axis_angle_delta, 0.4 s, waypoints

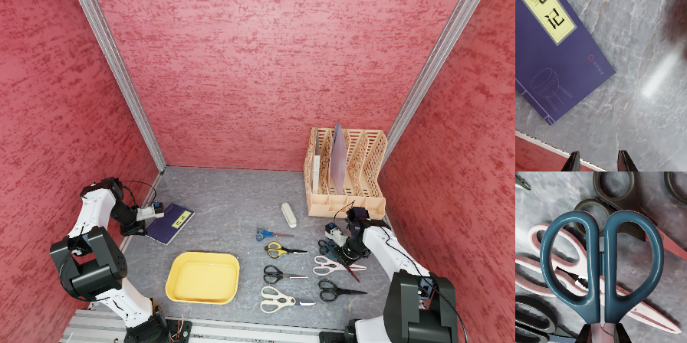R 249 -306 65, 3 6 -100, 54 -84 -3, 15. L 285 435 129, 7 -15 -99, -86 -51 1, 29. Camera -86 -17 862, 69 5 -72, 7 -100 0

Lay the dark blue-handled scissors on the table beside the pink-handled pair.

right position: 2.9 -10.9 -1.0; rotation: -0.10 -0.37 -0.92 3.4; gripper: 0.0
left position: 0.0 0.0 0.0; rotation: 0.69 0.14 -0.71 0.1; gripper: 3.0
